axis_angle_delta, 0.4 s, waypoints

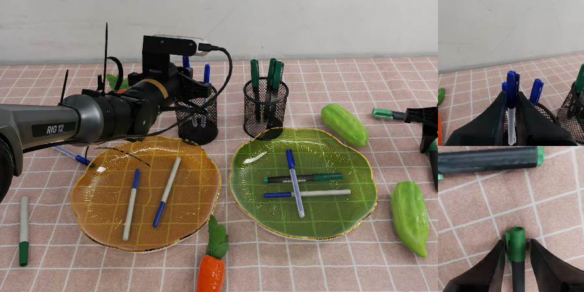R 495 -374 16, 9 -3 -100, -29 -96 1, 28. L 581 94 138, 90 -30 -31, -31 -95 2, 10. Camera 6 26 517, 71 1 -70, -1 -100 -3

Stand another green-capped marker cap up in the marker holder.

right position: 0.1 0.0 -0.1; rotation: 0.07 -1.00 0.04 0.7; gripper: 0.5
left position: 0.1 0.7 -1.8; rotation: -0.03 0.79 0.62 1.4; gripper: 2.7
